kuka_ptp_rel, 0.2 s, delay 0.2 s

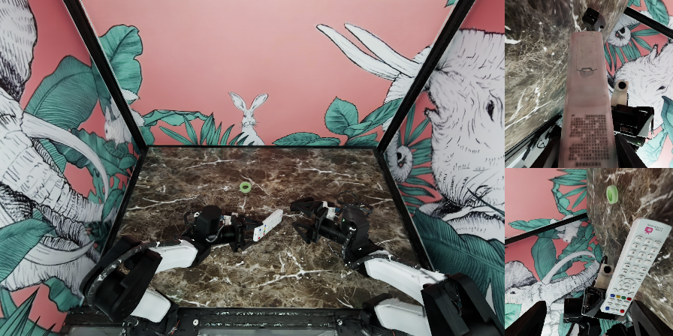R joints 21 69 20 35 -34 98, 282 -95 172, 55 80 -22, -36 -1 -93, 79. L joints -30 84 24 36 40 -101, 247 30 125, 26 -91 -32, 53 -14 84, 48. Camera -121 44 903, 63 1 -77, 1 -100 0

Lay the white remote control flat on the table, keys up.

R: GRIP(79.5)
L: PTP_REL {A1 0.14, A2 0.16, A3 0.23, A4 -0.41, A5 0.35, A6 0.17}
L: GRIP(4.2)
